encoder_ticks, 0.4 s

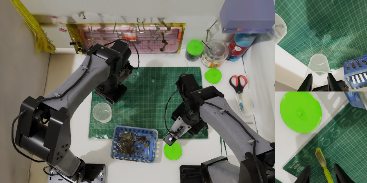R joints 20 77 43 -58 -5 -117, 171 -146 47, -7 8 -99, 67 74 1, 43. L joints -26 99 76 -74 0 9, 253 115 96, -12 7 -99, -56 -83 1, 28. Camera -7 -6 861, 35 3 -94, 2 -100 -3
2276,2924,2540,1392,1995,712,43,1755,3177,2913,1203,2046,2147,28

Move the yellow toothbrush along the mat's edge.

2276,2926,2541,1379,1996,713,42,1755,3178,2915,1197,2045,2149,28
